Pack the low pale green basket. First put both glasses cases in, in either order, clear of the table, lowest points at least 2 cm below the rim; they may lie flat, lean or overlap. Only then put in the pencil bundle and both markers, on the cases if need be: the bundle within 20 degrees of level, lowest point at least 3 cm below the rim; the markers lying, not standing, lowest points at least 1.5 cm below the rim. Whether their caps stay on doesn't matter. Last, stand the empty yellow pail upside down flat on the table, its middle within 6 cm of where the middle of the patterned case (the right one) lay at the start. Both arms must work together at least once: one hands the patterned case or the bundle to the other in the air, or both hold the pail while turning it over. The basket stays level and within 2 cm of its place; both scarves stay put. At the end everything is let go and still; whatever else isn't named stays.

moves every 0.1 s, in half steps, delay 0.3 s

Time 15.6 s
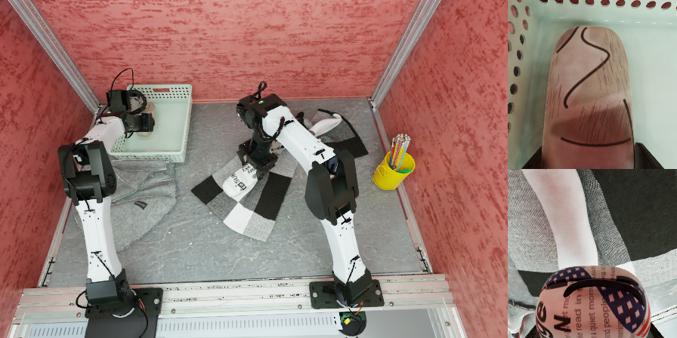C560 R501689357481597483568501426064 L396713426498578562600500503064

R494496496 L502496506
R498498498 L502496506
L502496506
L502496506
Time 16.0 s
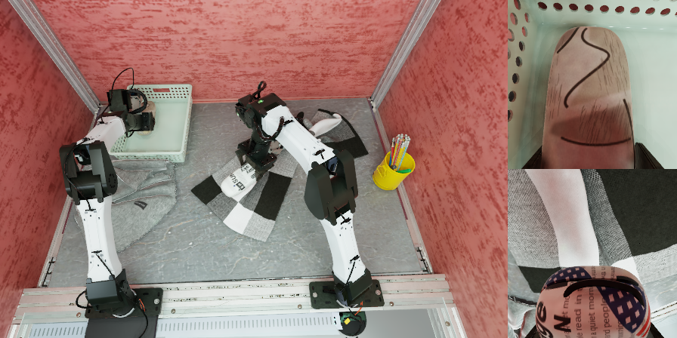C560 R500688357479596482567501426064 L396713427498577563600500503064

L502496506
L502496506
L502496506
L502496506
L502496506
L502496506
L502496506
L502496504
L502496504
L502496504
L502496504
L502496504502502500514
L502496504502502500513
L502496502502502500508
hold
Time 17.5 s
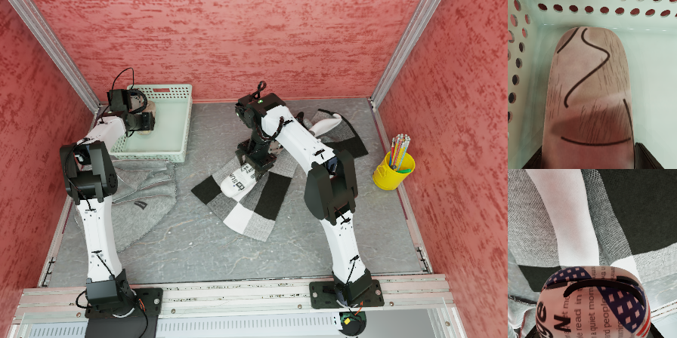C560 R500688356479596482567501426064 L396713428498577564600500503066

hold
L502502496
L507474486
L509446478
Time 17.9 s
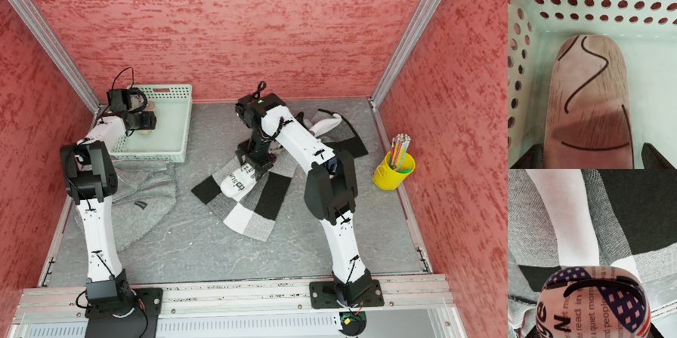C560 R500688356479596482567501426064 L396712428498576565600500503077

L516404461
L521360443
L543328428500506500500
L566322421502510500500
L599358407498518498500
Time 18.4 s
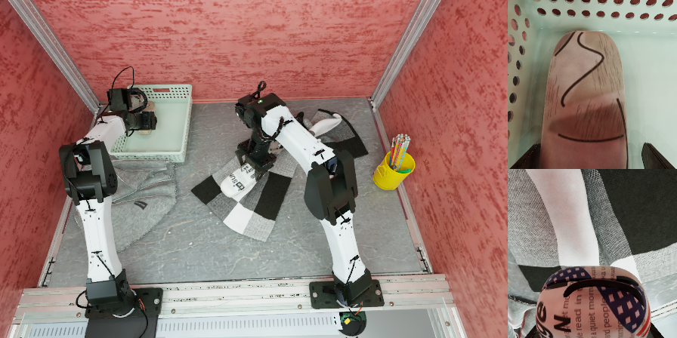C560 R500688356479596482567501426064 L398708425499578563600500503077

L625402394492526498500
L634438378488530497500
L632448372488534497500
L623444364492534498500
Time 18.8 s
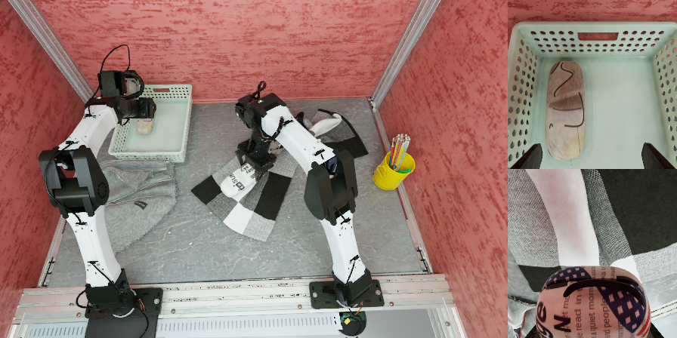C560 R500688356479596482567501426064 L408683418502573568600500496077

L617434361496536498500
L609438351498538498500
L606446345498540496500
L598466336496540498500
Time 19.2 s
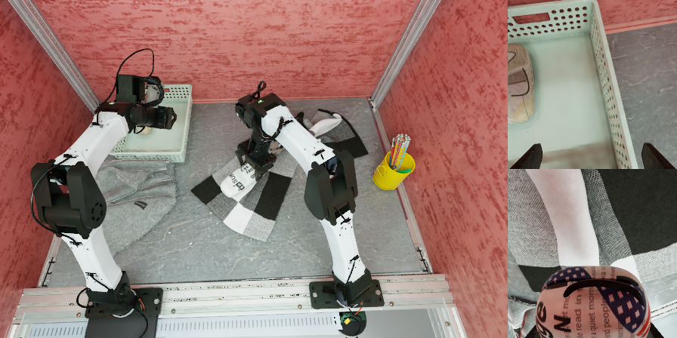C560 R500688356479596482567501426064 L430676401514576563598499480077

L592478332494542498500
L584494330494542498500
L576502329496542498500
L566516341498538500506
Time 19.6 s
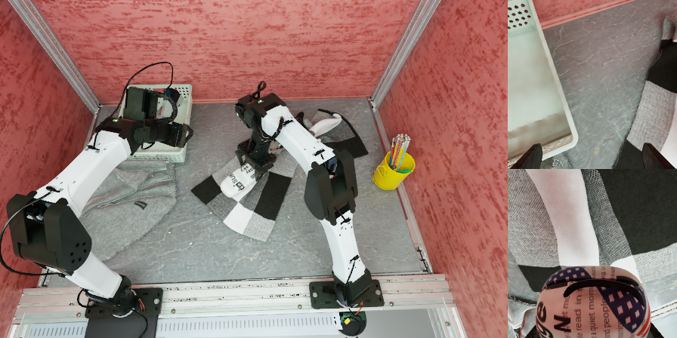C560 R500688356479596482567501426064 L449668379527575560592499461077

L561522355498536500506
L554530380500532500508
L549532400504528498505
L542532426506520498508
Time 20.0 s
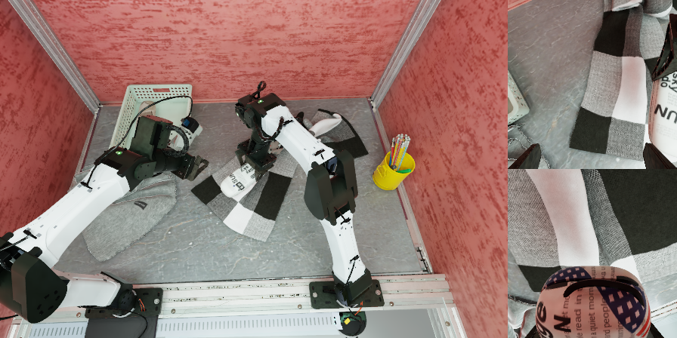C560 R500688356479596482567501426064 L463668355539576552581498442080

L539528446508514498506
L530516465510508496506
L519510477510504496500
L505500486508500496500
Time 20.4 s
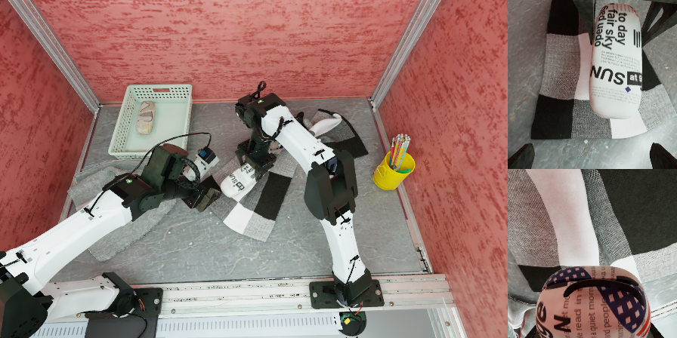C560 R500688356479596482567501426064 L473676338548576544569498428092

L496494494506498496500
L492492496504496496500
L490494494
L488496491
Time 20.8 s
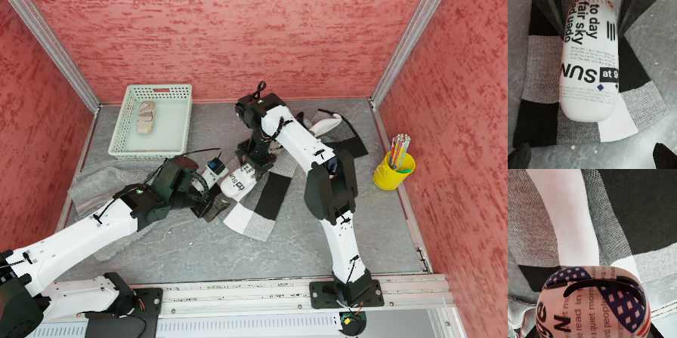C560 R500688356479596482567501426064 L477678335549575544567499426094

L488496489
L488498489
L488498489
L488498489
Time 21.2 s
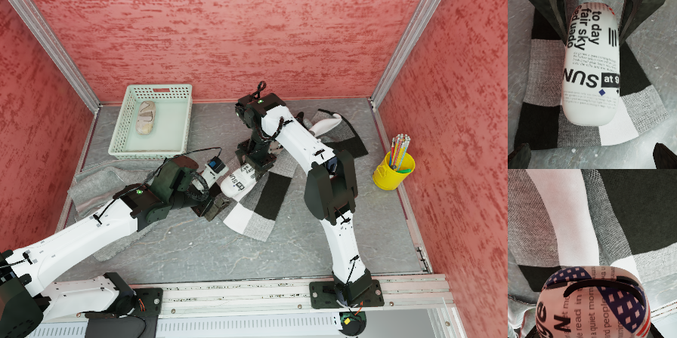C560 R500688356479596482567501426064 L477677336550574546568500427094

L488498489
L488498489
L490498490
L492500494
L496504496
L496504498
L496506498
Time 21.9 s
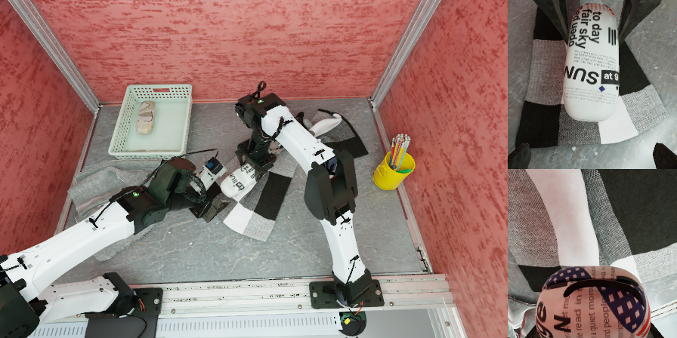C560 R500688356479596482567501426064 L476676335550573547568500427094

L496504498
L496506498
L496506498
L498506498
L496504498
L496504498
L496504498
L496504498
L498504498
L511516513
L527526527
L540536538
L544532542
L544514542
L536490536508500494500
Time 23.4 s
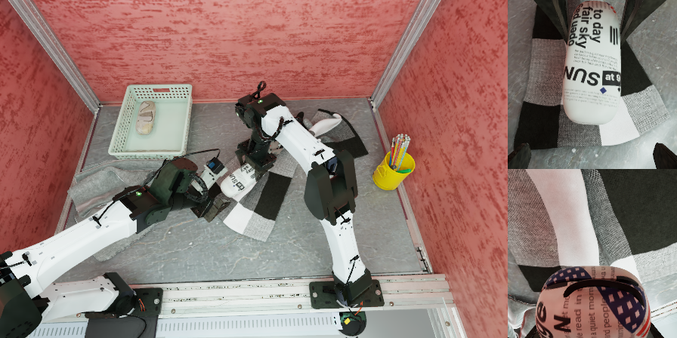C560 R500688356479596482567501426064 L477680336549574546568500427094

L534488534508500492500
L531492529506500494500
L529500527504500496500
L527502525
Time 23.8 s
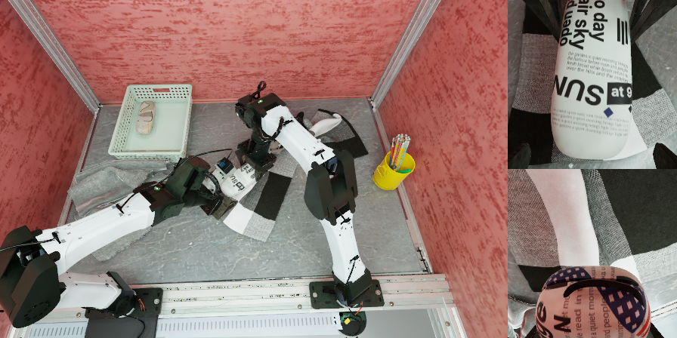C560 R500688356479596482567501426064 L482685340548575545568500427094

L527500523
L527498523
L525498523
L523498521
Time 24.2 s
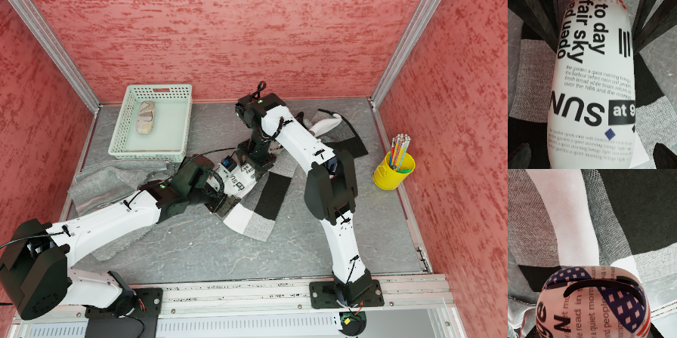C560 R500688356479596482567501426064 L484687342548575545568499427094

L519494519
L517492515
L515490513
L513492513
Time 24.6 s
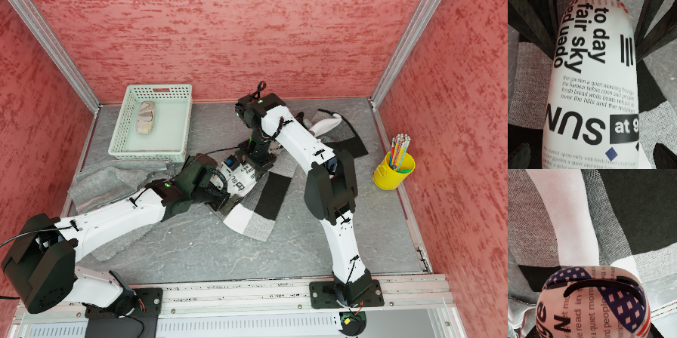C560 R500688356479596482567501426064 L485688344548575545568500427094

L513492513504500498495
L513492513504500498495
L513494513502500498490
L512494511502500498490
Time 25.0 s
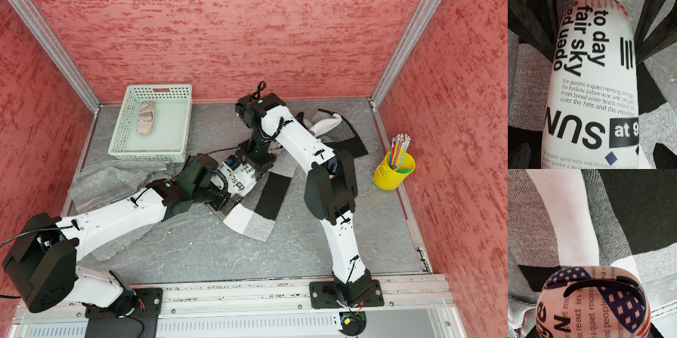C560 R500688356479596482567501426064 L486688344549575545568500427093

L512494511502500498490
L512494511502500498490
L512494511502500498490
L512494511502500498490
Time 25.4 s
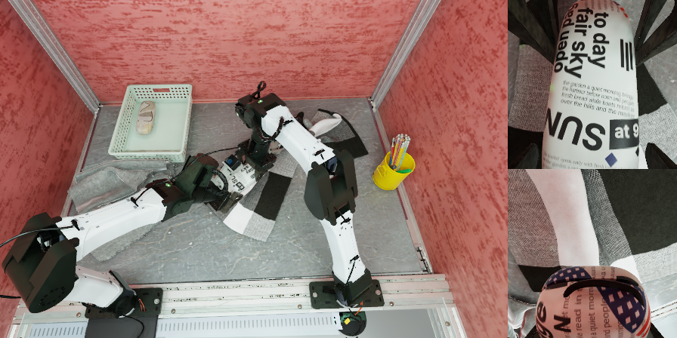C560 R500688356479596482567501426064 L486688344549574546569500427079

L512494511502500498490
L508496506502502498490
L504496506502500498490
L504496506502500498495
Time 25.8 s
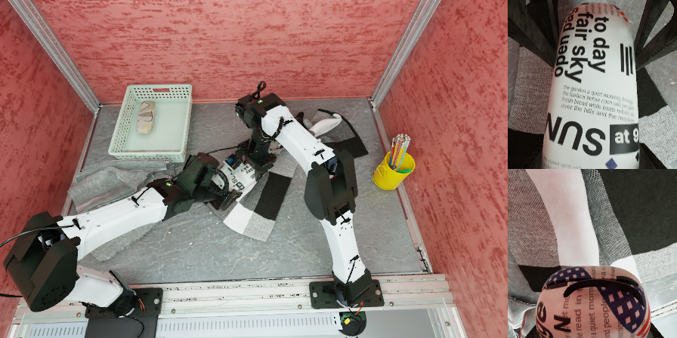C560 R500688356479596482567501426064 L487688345549574546568500427066

L502496506502500498495
L502496506502500498495
L502496506502500498505
L504496506
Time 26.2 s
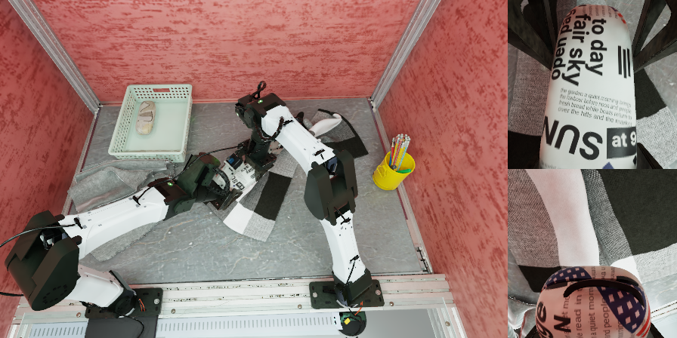C560 R500688356479596482567501426064 L487688345549574546568500427063

L502496506
L504496504
L502496506
L502496506
L504496506
L504496506
L502496506
L502496506
L504496504
L504496504
L502496506
L502496506
L502496506
L504496504
L502496506
L504496506
L504496504
L504496504
L502496506
L502496506
L504496504
L504496504
R498500500500500500527 L504496504
R498500500500500500527 L502496506
R500500502502500498516 L502494506
R502502504 L504492506
R502502506 L504490504
